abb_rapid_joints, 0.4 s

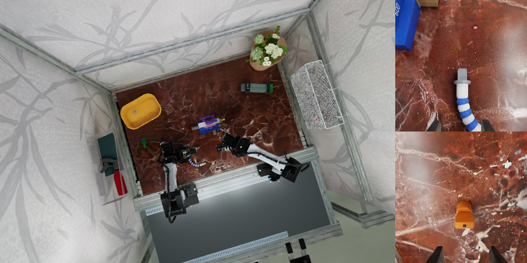R joints 46 96 70 -63 0 -39, 207 -90 98, 1 1 -100, 100 -8 1, 42. L joints -3 89 41 -34 42 81, 243 182 56, 6 -66 -75, -100 -7 -2, 35. Camera 285 116 1378, 5 -1 -100, -27 -96 0
T_ROB_R: MoveAbsJ [46.3,95.7,70.1,-63.3,0.3,-39.1], vmax, fine, tool0;
T_ROB_R: g_MoveTo 42.0;
T_ROB_L: MoveAbsJ [-2.8,89.1,40.6,-34.3,41.7,80.6], vmax, fine, tool0;
T_ROB_L: g_MoveTo 35.4;

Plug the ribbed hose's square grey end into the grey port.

T_ROB_R: g_MoveTo 42.8;
T_ROB_L: MoveAbsJ [-6.8,92.3,37.6,-24.4,41.2,75.7], vmax, fine, tool0;
T_ROB_L: g_MoveTo 36.8;
